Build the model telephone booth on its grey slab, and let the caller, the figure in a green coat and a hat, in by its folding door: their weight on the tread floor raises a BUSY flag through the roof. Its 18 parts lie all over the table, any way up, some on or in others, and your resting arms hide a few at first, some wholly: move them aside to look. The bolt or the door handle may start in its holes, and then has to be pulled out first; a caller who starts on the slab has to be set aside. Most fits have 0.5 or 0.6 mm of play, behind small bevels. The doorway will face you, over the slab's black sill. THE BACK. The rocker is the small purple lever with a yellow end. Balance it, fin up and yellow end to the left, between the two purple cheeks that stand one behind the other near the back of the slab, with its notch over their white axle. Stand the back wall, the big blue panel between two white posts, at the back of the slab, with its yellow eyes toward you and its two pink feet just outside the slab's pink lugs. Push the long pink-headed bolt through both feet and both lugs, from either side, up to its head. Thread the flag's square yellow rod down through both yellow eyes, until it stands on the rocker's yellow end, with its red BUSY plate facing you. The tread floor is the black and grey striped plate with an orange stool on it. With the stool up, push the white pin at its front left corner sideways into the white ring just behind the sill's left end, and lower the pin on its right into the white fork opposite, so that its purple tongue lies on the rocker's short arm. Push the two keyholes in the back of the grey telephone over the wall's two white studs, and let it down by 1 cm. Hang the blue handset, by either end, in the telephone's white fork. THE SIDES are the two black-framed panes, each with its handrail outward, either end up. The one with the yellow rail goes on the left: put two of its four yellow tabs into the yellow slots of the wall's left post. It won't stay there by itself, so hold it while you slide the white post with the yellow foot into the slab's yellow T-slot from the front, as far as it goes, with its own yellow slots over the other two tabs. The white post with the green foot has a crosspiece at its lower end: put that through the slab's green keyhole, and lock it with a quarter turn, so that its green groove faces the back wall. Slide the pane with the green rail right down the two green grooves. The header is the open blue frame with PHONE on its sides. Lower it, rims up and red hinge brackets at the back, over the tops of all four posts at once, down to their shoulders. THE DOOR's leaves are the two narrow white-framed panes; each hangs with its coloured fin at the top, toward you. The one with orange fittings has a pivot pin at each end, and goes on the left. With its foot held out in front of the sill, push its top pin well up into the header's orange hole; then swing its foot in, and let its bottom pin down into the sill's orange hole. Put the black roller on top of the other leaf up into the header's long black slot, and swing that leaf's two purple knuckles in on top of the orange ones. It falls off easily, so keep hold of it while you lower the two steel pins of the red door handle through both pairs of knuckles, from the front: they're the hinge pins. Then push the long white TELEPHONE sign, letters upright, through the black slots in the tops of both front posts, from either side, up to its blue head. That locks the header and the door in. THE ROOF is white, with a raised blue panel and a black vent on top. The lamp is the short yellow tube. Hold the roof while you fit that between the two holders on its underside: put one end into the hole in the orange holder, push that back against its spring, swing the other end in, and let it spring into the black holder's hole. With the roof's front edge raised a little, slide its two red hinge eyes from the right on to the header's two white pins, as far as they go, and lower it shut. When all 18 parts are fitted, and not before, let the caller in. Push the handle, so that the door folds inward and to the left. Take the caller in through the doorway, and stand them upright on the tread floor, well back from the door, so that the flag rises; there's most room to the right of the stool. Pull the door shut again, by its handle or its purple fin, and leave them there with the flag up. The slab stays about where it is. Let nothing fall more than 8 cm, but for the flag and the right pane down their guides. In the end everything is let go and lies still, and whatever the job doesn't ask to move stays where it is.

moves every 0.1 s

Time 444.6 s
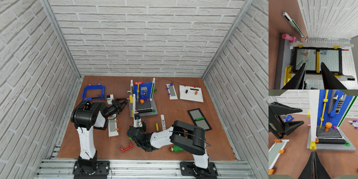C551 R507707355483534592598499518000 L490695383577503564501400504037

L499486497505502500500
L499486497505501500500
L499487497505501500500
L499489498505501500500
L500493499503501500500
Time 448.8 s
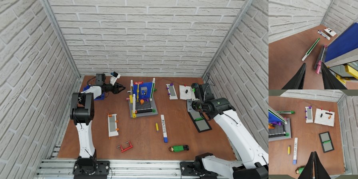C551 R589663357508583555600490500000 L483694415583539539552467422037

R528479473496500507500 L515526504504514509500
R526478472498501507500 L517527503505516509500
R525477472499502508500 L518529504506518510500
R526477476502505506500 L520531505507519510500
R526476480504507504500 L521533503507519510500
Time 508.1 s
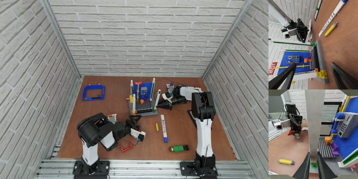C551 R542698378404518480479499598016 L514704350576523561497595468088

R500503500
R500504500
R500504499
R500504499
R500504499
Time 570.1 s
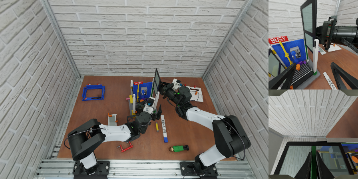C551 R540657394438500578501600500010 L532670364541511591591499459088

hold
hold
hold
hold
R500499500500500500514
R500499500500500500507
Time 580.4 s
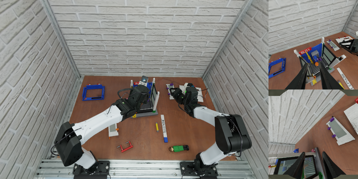C551 R572685399468544584565575485044 L513652377521541588595513471029

R539495479484499470500 L470494509492496503500
R527500480486498477500 L479498504493498503500
R526498476486497479500 L478501503492498503500
R527496472486497479500 L476503505491498503500
R525493474487497481500 L476504506492497503500
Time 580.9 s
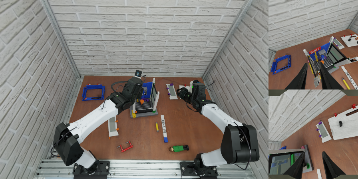C551 R582682393478559578580556480044 L506650381517548586595514473029

R525486471489497481500 L473505508491497503500
R524486467488496481500 L472507509489497504500
R524489465487496482500 L472508510489497504500
R524487461486495482500 L472509512490496503500
R523487458486495483500 L473512513490497502500
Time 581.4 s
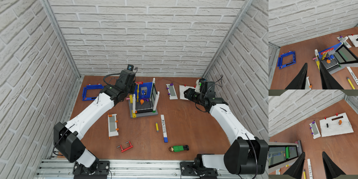C551 R592672382489570571591536480044 L493649387510557581597512479029

R523487454485494483500 L472512515490497502500
R516493465488496487500 L480509511493498502500
R514493464488495488500 L483513514493498501500
R514493460487495488500 L483518519493498500500
R517488454486495487500 L480523527492497500500
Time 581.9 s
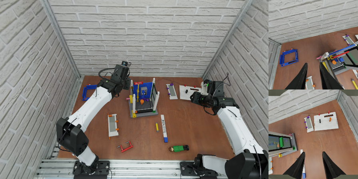C551 R598667370495578563596520482044 L485653394506563577598510483029

R513487463490496489500 L482520521494497500500
R511488463490495490500 L482521519494497500500
R510491461489495491500 L481521519494497500500
R512488458489496490500 L477524524493496499500
R509490466491497492500 L480521519494497500500
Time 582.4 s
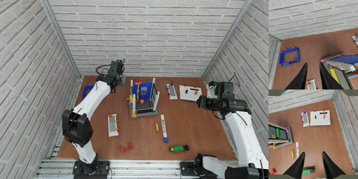C551 R602660358500581558599510486044 L476661404502569572599508489029

R507491469492497493500 L480523516493498500500
R507493471492497494500 L479523515493498499500
R508492470493498494500 L475526519492497498500
R506492476495498495500 L478523514493497499500
R505491482497499496500 L478526512493497499500
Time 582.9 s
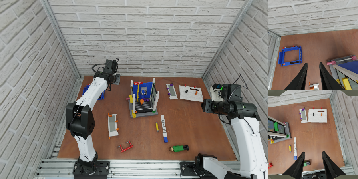C551 R604656350503583556599504489044 L467670411499575567600506495029

R504491487498500496500 L479527511493498499500
R505489490499501497500 L474529515493497498500
R505491491499501497500 L478524512494497499500
R504493492 L476526511493497498500
R503498493498501498500 L477526510493497498500
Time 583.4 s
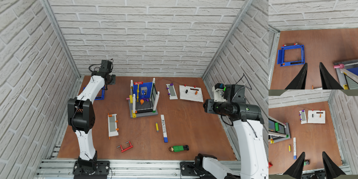C551 R605653349505581558599502489044 L458679416498579561600503499029

R502499494497501498500 L473530513493497497500
R502499494497501499500 L477526508494497498500
R502500494497501499500 L476530506493497499500
R501500496 L477530507494497498500
R501501497 L477529509495497498500
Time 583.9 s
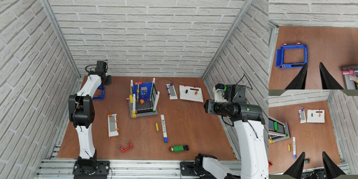C551 R605652347506582557599501488044 L449688420497583556600500505029

L475532510495497498500
L475531512497497499500
L484522511
L489521511
L493519510500500500500
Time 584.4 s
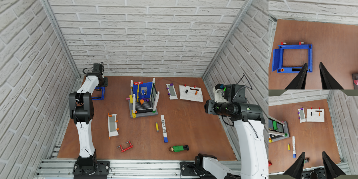C551 R605653347507583555599501488044 L441698423496585552600499509029

L493520511
L492520509
L493518506499499500500
L495515504
L496514503
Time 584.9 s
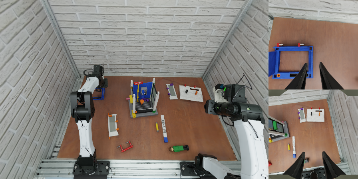C551 R605653347506583555599501488044 L440704425495586552600499510029

L496514502499500500500
L496516501
L496520499496500500500
L497518498496500500500
L497514498497500500500
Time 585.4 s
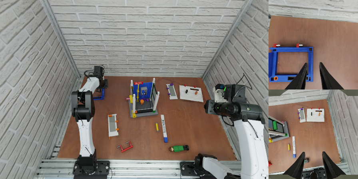C551 R605653347507583555599501488044 L440707426495586551600499510029

L497509498
L497507499
L497506499
L497507499
L497506499
L498506499
L499504499
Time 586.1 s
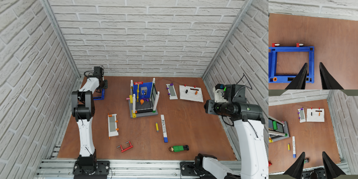C551 R605653347507583556599501488044 L439709426495587550599500510029

hold
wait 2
L499508502
L498514504
L497518505
L497518504
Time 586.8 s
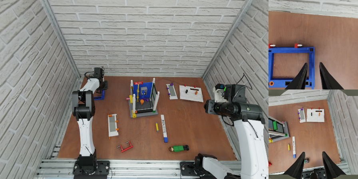C551 R605653347507583556599501488044 L439713427496587549600500510029

L498513504
L499509504
L499506504
L500508503
L499509503
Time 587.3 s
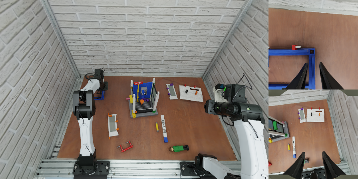C551 R605653347507583556599501488044 L438716428496587549600500510029

L499509503
L499507503
L499503502
L500501502
hold
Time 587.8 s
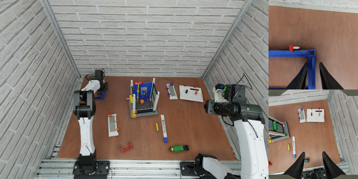C551 R605653347507583556599501488044 L438718428496587549600500510029

hold
hold
hold
L500500500500499500472
L500500500500499500472
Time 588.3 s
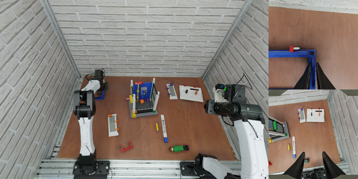C551 R605653347507583556599501488044 L438718429496587550600500510011

L500500500500499500489
L500500500500500500495
L500500500500500500495
L500500500500500500495
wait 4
R497498501501495497500 L500495497499500500495
R495495503503490494500 L500490493497500500495
R490492506505484490484 L500483493497500500495
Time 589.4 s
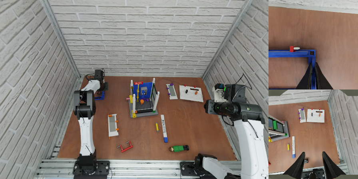C551 R605652348506582556599499490044 L438718429495587550600500510006

R485488508508480488484 L501477494
R481487510510478486491 L502471496499499499495
R481489512510478485500 L503465498
R480493515510478484500 L506464496501497499495
R480498517509479484500 L509462494502496498495
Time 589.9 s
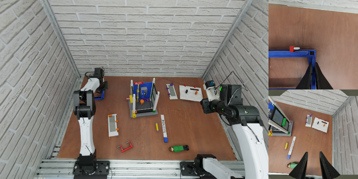C551 R597647352500574567597483519029 L438715427496589545599499511006

R479500518509479484500 L514454488501494498495
R478499518510479484500 L521443483501493498495
R479498517510482486500 L526433480503493498495
R481498515509484487500 L527427480505493498495
R482498513509486488500 L524429478505492499495
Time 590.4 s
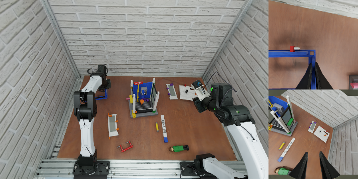C551 R588646358493567574585466539029 L447704421498590543598494517006

R488500509506490491500 L514445481503493500495
R487502509506491491500 L512452479502493500495
R486503509506490491500 L514453477502493500495
R481504510507488490500 L518447473502493500495
R487504508505491492500 L515448478504495501495
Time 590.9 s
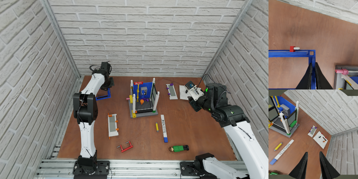C551 R581646361488562578575454548029 L455694415497591541597493523006

R485503508506491492500 L515446476505494500495
R483503508506491492500 L514447475505493500495
R478505508507489491500 L516445471504492500495
R485505507505492492500 L513453475504494500495
R485505507506492492500 L515453473505494500495
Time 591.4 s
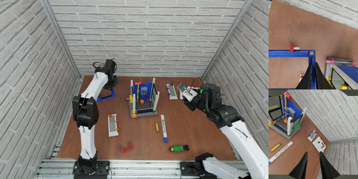C551 R575645364483557580565445553029 L463683408497591542596490528006

R482504507507491492500 L515453471505493499495
R477505506507489491500 L517451467505492499495
R483504505506492493500 L513458472505494500495
R481503505507491492500 L515460472505494500495
R477503504509490491500 L517462472506493499495
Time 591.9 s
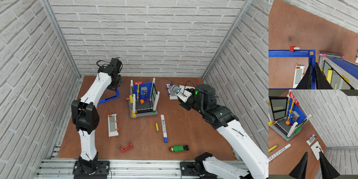C551 R567645365477552582553436555029 L472674400497590544594487532006

R475504503509489491500 L517463472506493499495
R469503504511487490500 L522462471507495498495
R464501505514485490500 L522464471507495498495
R457501507516484489500 L517469473506495499495
R455502508517484490500 L513474475505496499495
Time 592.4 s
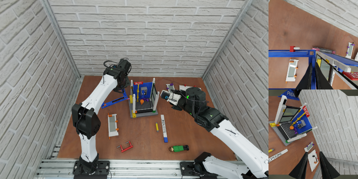C551 R553646365465544583533423555029 L485667393500588548592482533006

R466500508514489492500 L504478481504496500495
R466501506514489493500 L501479482503497501495
R463501504516489493500 L502480481503498502495
R468503502513490494500 L502480482504499502495
R465506500514490493500 L499479485504499501495
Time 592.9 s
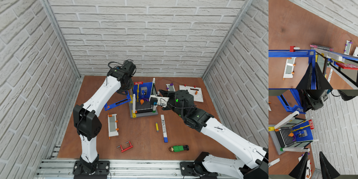C551 R538647367455535582517413547029 L490666389501588548592481534006

R464504498515489493500 L494479489504499501495
R468503497514491494500 L490480491504498501495
R466505494514490494500 L490481491504498502495
R465505492516490494500 L491480491504498502495
R469505491514491495500 L491481491504499502495
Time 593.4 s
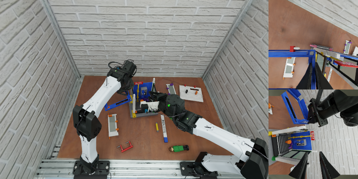C551 R524649364444526579504406534029 L489664388500587549592481534006

R468507489515491495500 L491482492504499501495
R467505487517491495500 L494488494
R470504488515492496500 L497497497
R469507485515491495500 L500507499
R469507483517491496500 L501510500497500501495
